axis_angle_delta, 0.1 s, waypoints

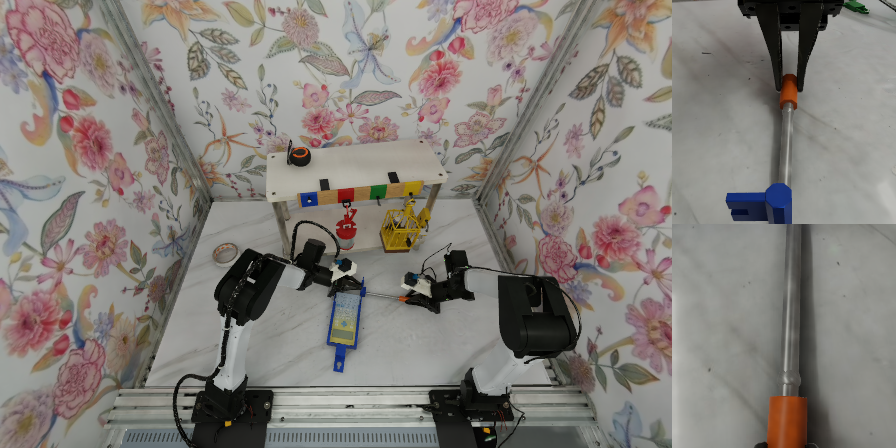R 286 -193 22, 12 69 -71, 98 -20 -3, 16. L 318 -33 50, -17 -95 -27, -98 18 1, 7. Camera -110 31 878, 64 1 -77, 0 -100 -1

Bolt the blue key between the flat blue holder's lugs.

right position: -0.1 -1.0 0.0; rotation: 0.05 -0.53 0.85 2.3; gripper: 0.0
left position: -0.2 -0.3 0.1; rotation: -0.09 -0.41 -0.91 0.9; gripper: 0.0
